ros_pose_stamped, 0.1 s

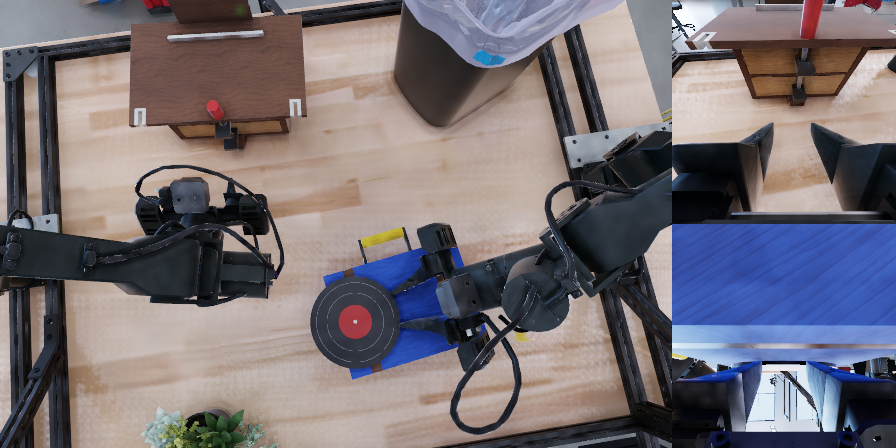R -142 -92 117, -12 83 -55, -99 -14 0, 39. L 79 153 58, 80 -11 -59, -14 -99 1, 42. Camera -121 -3 697, 17 -3 -98, -15 -99 0
right_pose: {position: {x: -0.1421, y: -0.0918, z: 0.1175}, orientation: {x: -0.664, y: 0.577, z: 0.359, w: 0.313}}
right_gripper: {position: 0.0386}
left_pose: {position: {x: 0.0790, y: 0.1530, z: 0.0583}, orientation: {x: 0.891, y: -0.059, z: 0.450, w: 0.034}}
left_gripper: {position: 0.0424}

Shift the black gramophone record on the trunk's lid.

right_gripper: {position: 0.0381}
left_pose: {position: {x: 0.0848, y: 0.1529, z: 0.0575}, orientation: {x: 0.892, y: -0.031, z: 0.451, w: 0.015}}
left_gripper: {position: 0.0421}
